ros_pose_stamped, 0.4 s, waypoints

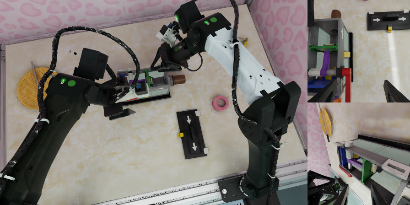R 443 -72 158, -1 70 -72, 0 -72 -70, 34. L 345 37 163, -1 -55 -84, -100 6 -2, 71. Camera 156 3 767, 27 -6 -96, -21 -98 0
right_pose: {position: {x: 0.4428, y: -0.0716, z: 0.1583}, orientation: {x: -0.926, y: -0.002, z: 0.005, w: 0.377}}
right_gripper: {position: 0.0337}
left_pose: {position: {x: 0.3449, y: 0.0369, z: 0.1626}, orientation: {x: 0.657, y: -0.698, z: 0.203, w: 0.199}}
left_gripper: {position: 0.0711}

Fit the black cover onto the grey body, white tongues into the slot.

right_pose: {position: {x: 0.4428, y: -0.0714, z: 0.1582}, orientation: {x: -0.926, y: -0.002, z: 0.005, w: 0.377}}
right_gripper: {position: 0.0340}
left_pose: {position: {x: 0.2928, y: -0.0276, z: 0.1559}, orientation: {x: 0.655, y: -0.681, z: 0.229, w: 0.235}}
left_gripper: {position: 0.0716}
